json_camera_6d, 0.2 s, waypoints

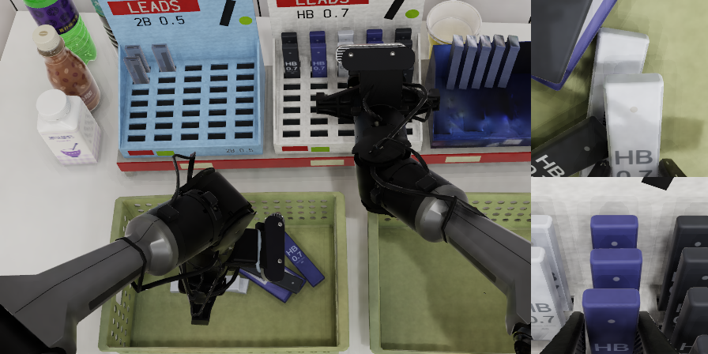R 138 -132 903, 7 -59 81, 99 -2 -10, 19. L -82 131 890, -15 46 88, -1 89 -46, 19. Camera 879, -10 -45 -89
{"right": {"position": [0.138, -0.132, 0.903], "rotation": [-0.074, -0.810, -0.582, 0.994, -0.016, -0.104], "gripper": 0.019}, "left": {"position": [-0.082, 0.131, 0.890], "rotation": [0.988, 0.083, 0.129, -0.014, 0.886, -0.463], "gripper": 0.019}}

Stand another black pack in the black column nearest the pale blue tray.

{"right": {"position": [0.138, -0.132, 0.903], "rotation": [-0.074, -0.810, -0.582, 0.994, -0.016, -0.104], "gripper": 0.008}, "left": {"position": [-0.082, 0.131, 0.890], "rotation": [0.988, 0.083, 0.129, -0.014, 0.886, -0.463], "gripper": 0.014}}
